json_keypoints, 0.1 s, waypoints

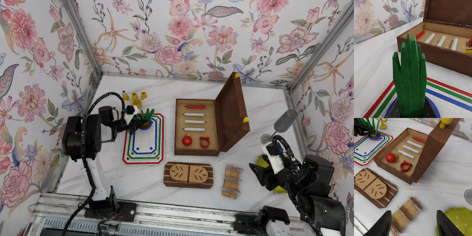R 170 -231 241, 67 46 -58, 57 -82 1, 56. L 412 238 68, 52 -82 -23, -84 -54 2, 23. Camera -101 41 899, 54 4 -84, 9 -100 2
{"right": {"points": [89.7, -286.7, 310.9, 148.0, -199.7, 240.8, 191.8, -262.2, 241.3]}, "left": {"points": [349.4, 336.4, 95.9, 394.0, 226.3, 68.7, 429.8, 249.2, 68.0]}}

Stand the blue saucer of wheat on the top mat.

{"right": {"points": [89.4, -286.2, 310.5, 147.5, -198.9, 240.8, 191.6, -261.4, 241.2]}, "left": {"points": [348.4, 334.7, 100.0, 393.6, 225.1, 75.4, 421.1, 241.1, 75.5]}}
